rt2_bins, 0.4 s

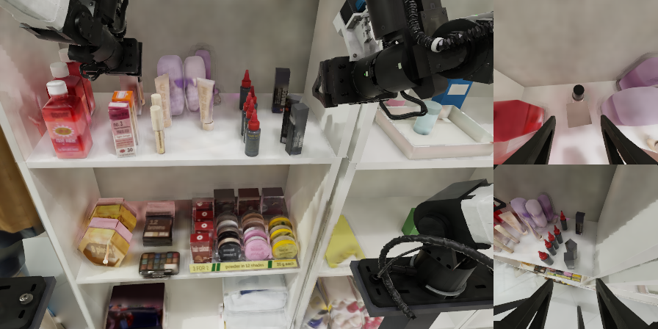R 260 -212 177, 81 17 -56, 21 -98 0, 60. L 487 175 120, 81 -8 -58, -8 -100 1, 62. Camera -257 2 420, 79 -12 -61, -10 -99 5

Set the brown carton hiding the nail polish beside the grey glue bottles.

0 128 128 128 128 128 128 92 142 127 120 128 126 129 90
